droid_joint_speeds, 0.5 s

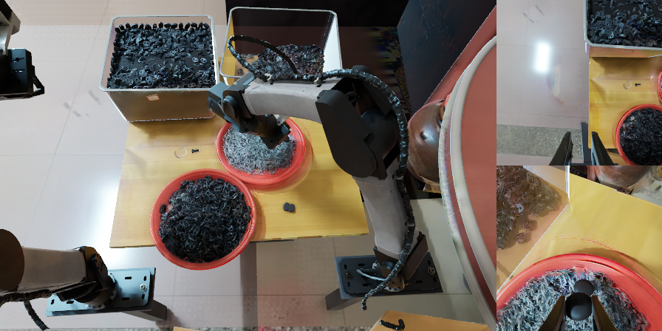R joints 44 126 93 -64 42 109, 357 -110 63, 40 -54 -74, -86 -50 -10, 25. L joints 14 77 98 -83 7 10, 277 347 314, 48 -1 -88, 2 -100 2, 20. Camera -121 5 714, 50 -3 -87, -6 -100 0

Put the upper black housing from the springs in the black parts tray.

[0.00, 0.00, 0.01, -0.01, -0.01, 0.00, 1.00, 0.00, 0.00, 0.00, 0.00, 0.00, 0.00, 0.78]
